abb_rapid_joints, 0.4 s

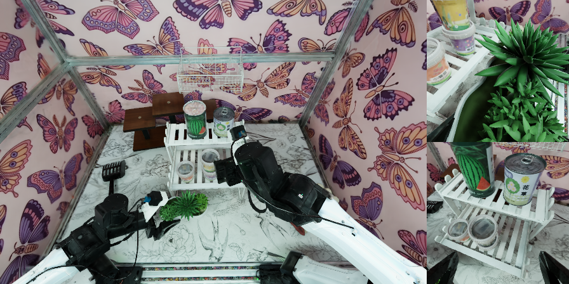R joints 47 64 74 -42 22 13, 270 -103 340, 80 33 -50, 38 -93 0, 91. L joints -38 38 24 -14 23 10, 169 86 182, 40 -82 -42, -89 -45 3, 78. Camera -53 -51 802, 64 0 -77, -1 -100 -1
T_ROB_R: MoveAbsJ [47.3,64.4,74.0,-42.4,21.8,13.3], vmax, fine, tool0;
T_ROB_R: g_MoveTo 91.0;
T_ROB_L: MoveAbsJ [-38.3,38.0,24.3,-13.7,23.0,10.2], vmax, fine, tool0;
T_ROB_L: g_MoveTo 77.7;

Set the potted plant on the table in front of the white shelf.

T_ROB_R: g_MoveTo 92.0;
T_ROB_L: MoveAbsJ [-49.7,56.5,20.2,11.2,13.9,6.3], vmax, fine, tool0;
T_ROB_L: g_MoveTo 67.5;
